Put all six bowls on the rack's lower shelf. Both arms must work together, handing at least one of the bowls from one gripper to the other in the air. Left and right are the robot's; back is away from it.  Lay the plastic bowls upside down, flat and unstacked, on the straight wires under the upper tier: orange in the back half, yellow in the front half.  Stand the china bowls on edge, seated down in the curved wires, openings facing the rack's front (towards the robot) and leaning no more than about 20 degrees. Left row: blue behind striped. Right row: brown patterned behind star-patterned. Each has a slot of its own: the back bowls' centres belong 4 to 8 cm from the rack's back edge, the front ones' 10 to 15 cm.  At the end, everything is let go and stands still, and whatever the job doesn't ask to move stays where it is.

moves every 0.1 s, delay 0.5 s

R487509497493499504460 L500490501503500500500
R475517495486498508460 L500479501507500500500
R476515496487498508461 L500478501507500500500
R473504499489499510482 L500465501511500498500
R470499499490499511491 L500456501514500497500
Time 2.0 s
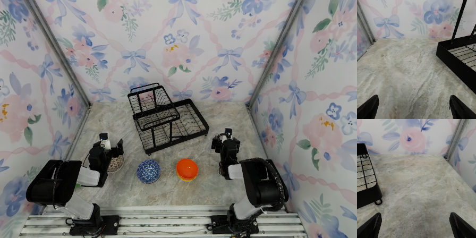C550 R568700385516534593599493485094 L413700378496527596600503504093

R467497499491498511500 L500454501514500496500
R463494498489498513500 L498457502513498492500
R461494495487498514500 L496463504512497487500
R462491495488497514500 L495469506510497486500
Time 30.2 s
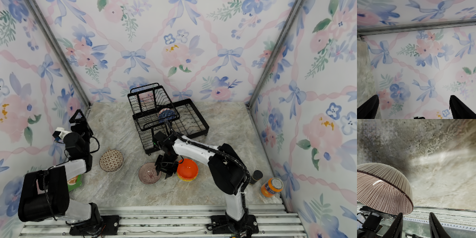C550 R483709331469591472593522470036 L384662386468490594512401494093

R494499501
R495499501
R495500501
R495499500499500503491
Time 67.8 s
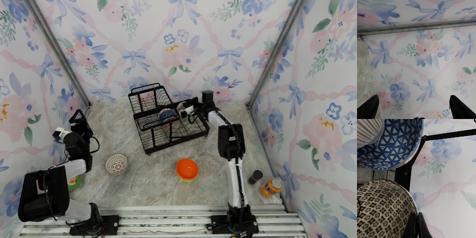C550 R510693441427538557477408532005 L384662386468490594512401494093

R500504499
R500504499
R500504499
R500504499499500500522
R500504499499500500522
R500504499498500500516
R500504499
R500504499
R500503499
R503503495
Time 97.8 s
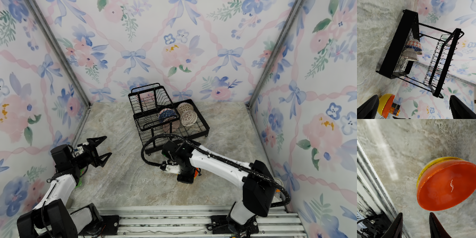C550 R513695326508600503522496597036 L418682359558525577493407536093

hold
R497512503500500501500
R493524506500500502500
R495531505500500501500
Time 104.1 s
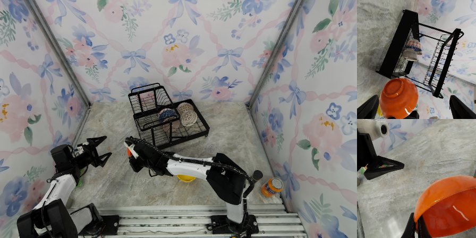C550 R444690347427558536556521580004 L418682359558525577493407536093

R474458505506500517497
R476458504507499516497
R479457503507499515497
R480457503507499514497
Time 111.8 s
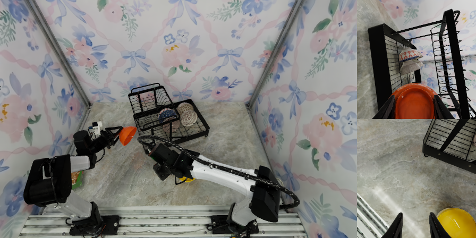C550 R484685334464586536572500570036 L428684384563514576528404494049

R529540498496502487500 L501482530529500519490
R520530500497502490500 L501485528529500518490
R513520501498501492500 L500486528529499518490
R509513502499500493500 L500487527528499517490
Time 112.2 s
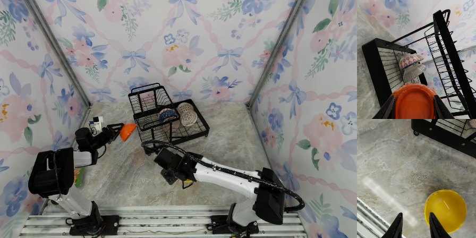C550 R495690331477591535573492568036 L428683390564509576539410478049

R509512502499500493500 L501486525528498517490
R510512501499500493500 L501487518522498513490
R511513501498501493500 L501488516520498512490
R510513500498501493500 L500489517518498510490
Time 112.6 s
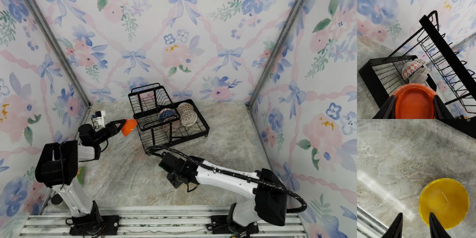C550 R501698330483593533573489567036 L429681397566503575551425458049

R508510500498501494500 L499490518518498510490
R506506498499500496500 L499492514514498508490
R505503498 L500492512513498507490
R503501499 L500492513513498507490
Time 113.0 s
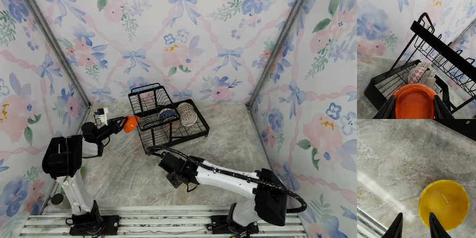C550 R501698330483593534573489568036 L430681403567497574559442444049

L501493515514498507490
L501494514513498507490
R499498500 L500493511510498505490
R499498500 L499492508508498504490
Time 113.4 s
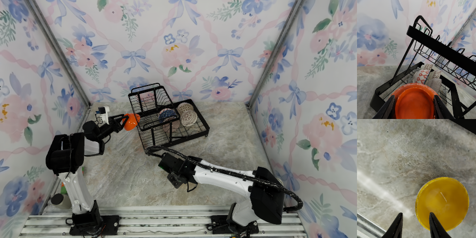C550 R502701331488594533573486567036 L430681406567493574563454438049

R499498500 L499491507506498502490
R499498500 L499493507505498502490
R499498500 L499493507504498501490
R499498500 L499494507504498501490
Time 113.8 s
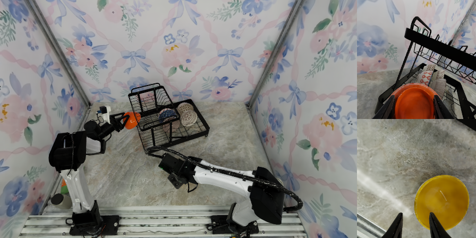C550 R503701330489594533572485567036 L430681408568491573565463434049

R499498500 L499495505503498501490
R499498500 L498498504
R499498500 L498499503
R499498500 L498499502
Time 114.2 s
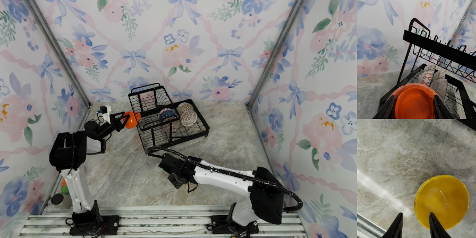C550 R503701330489594533572485567036 L430680409568490573566466433049

R499498500
hold
hold
hold
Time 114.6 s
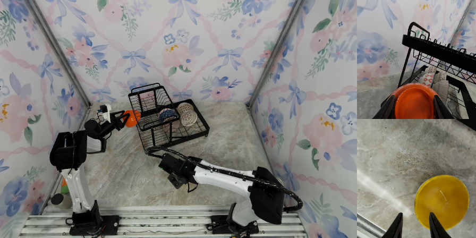C550 R503701330489594533572485567036 L430679410568488573567469433049

hold
R497511503501500502500
R494523506502500503500
R498531505501500502500
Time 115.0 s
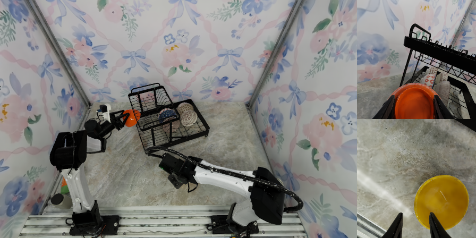C550 R503701330489594533572485567036 L430679410567488573568469433049

R502534504499500500500
R502528504
R501523503499499499500
R499516501499499500492
R498512501499499499492
R499511500
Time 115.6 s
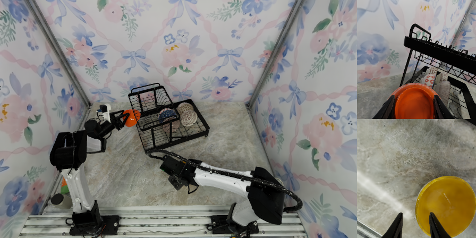C550 R503706331487593534573486567036 L430679410567488573568469433049

R500511500
R500510500
R500509500
R501508499498500499491
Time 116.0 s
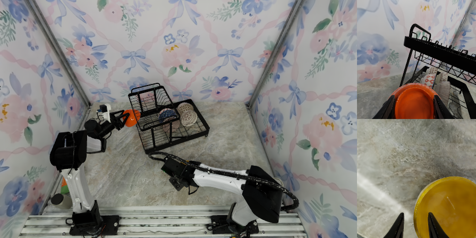C550 R504710331488593534573485567030 L430679410567488573568469433049

R502505499499500500491
R501503499499500500495
hold
hold
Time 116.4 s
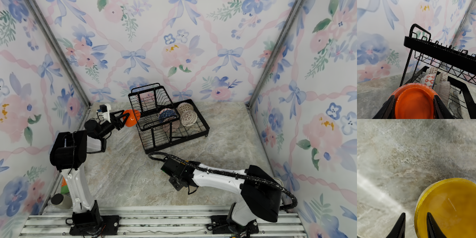C550 R504711332488593534573485567028 L430679410567488573568469433049

hold
R499500500499500500480
R500500500500500500480
R500499500500500500494
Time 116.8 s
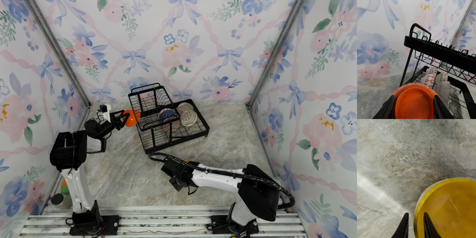C550 R504713332489594533573485567020 L430679410567488573568469433049

hold
hold
hold
R505492497498500498496 L508500505501499499490
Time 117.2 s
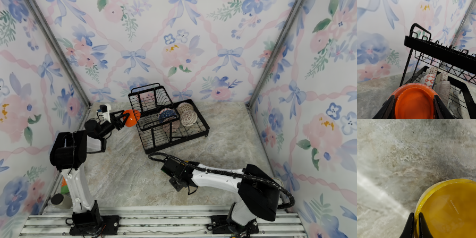C550 R504713331488594533573486567006 L430679410567488573568469433049

R509485494497500495496 L515499510502498498490
R502472498499500499496 L521500513502498498490
R491459506503500505496 L522502515502498498490
R486458509505500508496 L514502513502497498490
R480459511509500513496 L514502512502497498490
R475462512512499517496 L517502512502497498490
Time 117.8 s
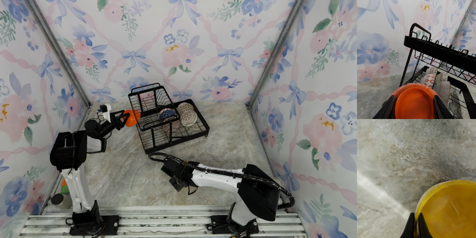C550 R505713331490594532572485568006 L431679410567488573568469433049

R468466513515498522496 L520503512503498499490
R461467515517498526496 L520505511503499499490
R455472514518497527496 L515508510503498500490
R450473512519497528496 L511509509503498500490
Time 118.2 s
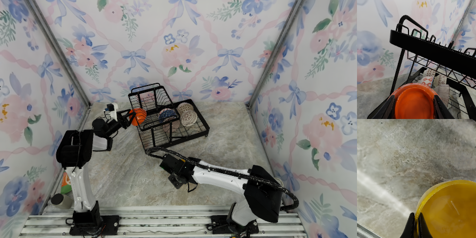C550 R503705332488594532573486568005 L438680413567487573567469433049

R445470513519497529496 L508512508503498501490
R443465515520498530496 L507514507502498501490
R454467515516499525496 L504510506503498501490
R455468514516500524496 L503510505502498503490
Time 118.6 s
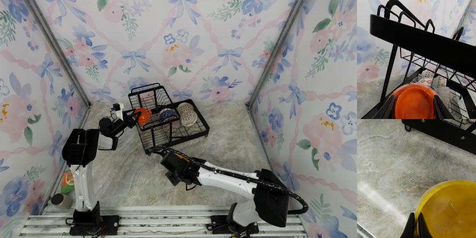C550 R496698335472587541574492567005 L445682416568487572566468432049

R454467513516499525496 L502510505502498505490
R458469510514499522496 L502509504502498506490
R457469509514499522496 L503514504501498508490
R458467509514499522496 L503517504500498509490
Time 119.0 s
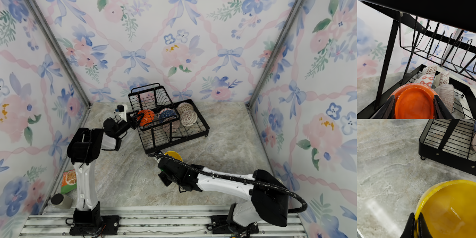C550 R483695336452573549571500570005 L448688417568489573566466433049

R460467508513499521496 L503516504499498508490
R464468508512499519496 L503515503499498509490
R468467509511500518496 L503513503500498510490
R469467509510500517496 L503510502501498510490
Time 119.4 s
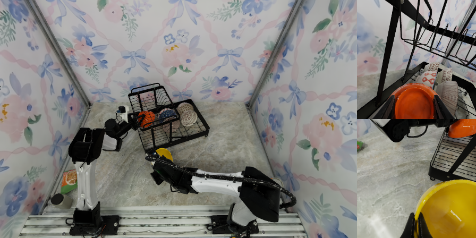C550 R471692339440559554569505572005 L449691418568492573568469434049

R473466507509501516496 L503505502501498508490
R475464506509500515496 L503502501502499509490
R476464506508500514496 L503501501502499509490
R477466506508501513496 L503501501501498510490
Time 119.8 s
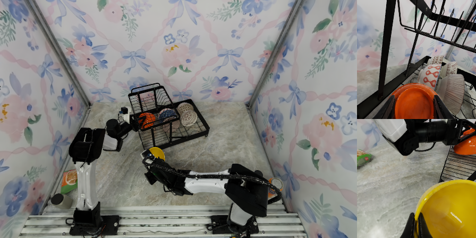C550 R464693340434551556567507574005 L450695418567498574571472435049

R481468505507501512496 L503502501500498511490
R485469503506501511496 L503503502499498513490
R487469503506501511496 L503504502499498513490
R487469503506501511496 L502504502499498513490
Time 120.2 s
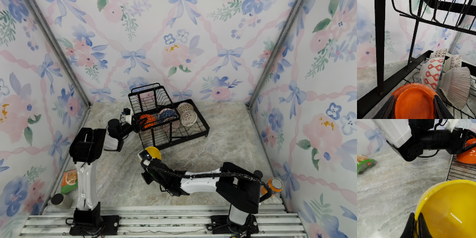C550 R460694341432546557567508574005 L451698418567503574573478435049

R487469503506501510496 L501502502499498510490
R488470503506501510496 L499501502499498506490
R489473502505501509496 L498499502499499504490
R493480502504500507496 L497499502
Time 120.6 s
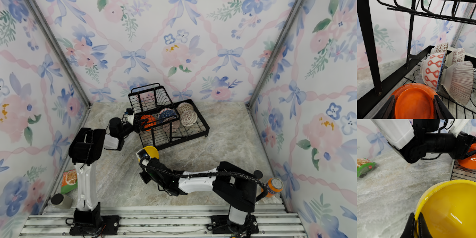C550 R457693342431544557566508574005 L453699418567510574575487435049

R497488502502500504496 L498499502
R499494501 L499499501
R500497500 L499498501
R500498500 L498498501
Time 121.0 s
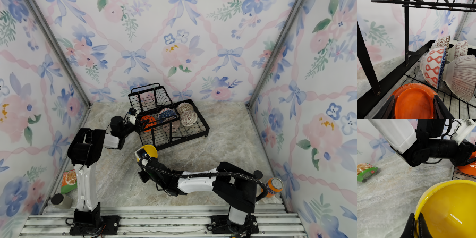C550 R455689342429539558566509574005 L454700418566514574575492435049

L499498501
L500498501
L500498501
L500498501
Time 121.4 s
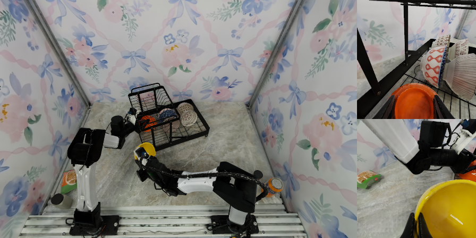C550 R454686343427535559566510575005 L454700418566516574575493435049

L500498501
L500498501
L500498501
L500498500
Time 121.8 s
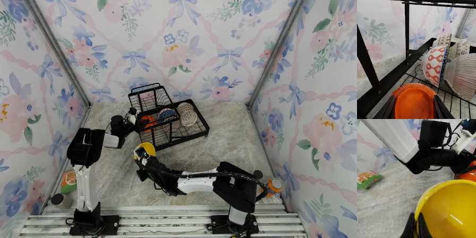C550 R454686343427535559566510574005 L454700418565517574576493435049

L500498500
L501498500
L501498500
L501498500
L500498500
L500498500
L500498500
L500498500
L500498500
hold
L501498500501500499514
L500498500501499499514
L500498500501499500513
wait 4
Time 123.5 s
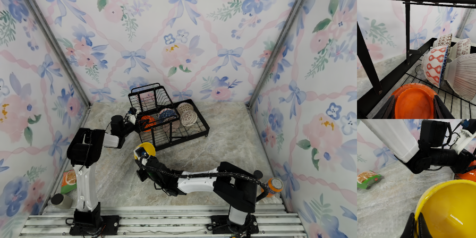C550 R454686343427535559566510574005 L453700418565517574576493435055

hold
hold
hold
L498502494499501499500
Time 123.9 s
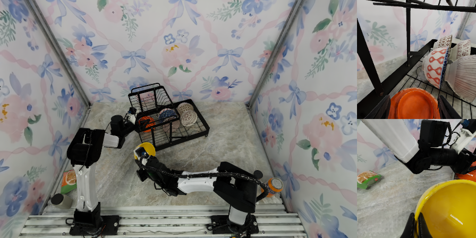C550 R454686343427535559566510574005 L453699418564516575576494436062

L496502489499502499500
L489499480499503499500
L484495475499503500500
L475488472
L472484470502502500500
L480488477502503500500
L484495476501504500500
L486500474500506501500
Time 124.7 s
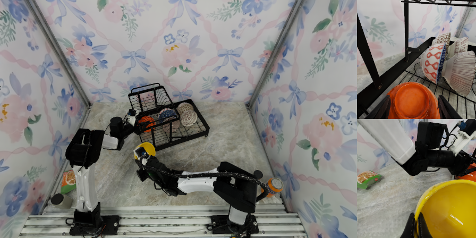C550 R454686343427535559566510574005 L451700413565518574576491436062

L480501467498505500500
L474496465498503500500
L480496471498503500500
L483498474495502497531
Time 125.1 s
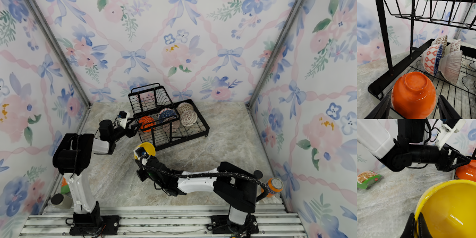C550 R454686343427535559566510574005 L443695407564516575577491437062

L484502476491502494531
L484506477485500489518
L484505480482499486500
L489505483479499483500
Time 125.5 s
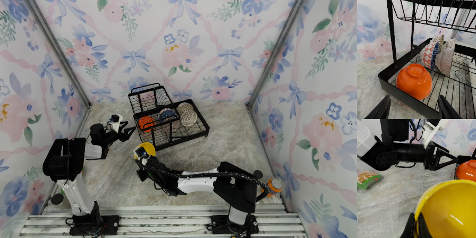C550 R454686343427535559566510574005 L435692398564516575577491437062

L491507484477499481500
L493509485475499479500
L494511486473499478500
L495511486472499477500
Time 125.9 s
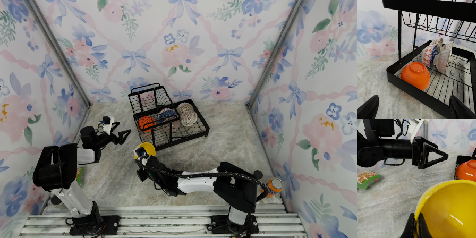C550 R454686343427535559566510574005 L429688392563515576578485439092

L496510486472499477500
L496509485473499476500
L496508485473499476500
R495495501501500503496 L496509484473499476500
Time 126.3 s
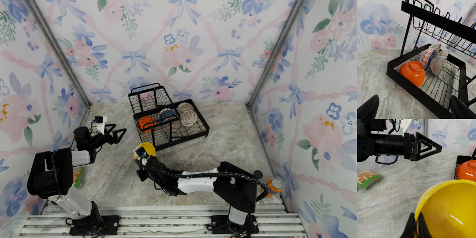C550 R454686343427535559566510575005 L424685389563516576576464445092

R489490502503500506496 L497509483473499477500
R484488504504499509496 L498509482473499477500
R479489505504499510496 L498509481473499476500
R477495506504498509496 L498509480473498476500
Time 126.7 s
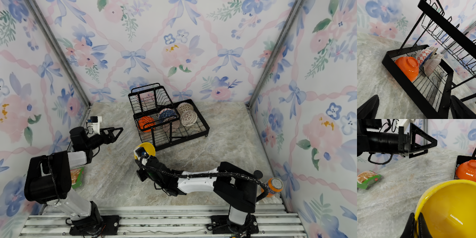C550 R454686343427535559566510575005 L422685386563518575567439458092

R477499507504498508496 L498510479473498476500
R477499508504498508496 L499510478473499476500
R477497510505498508496 L499509477473499476500
R476497512505498508496 L499509477474499476500
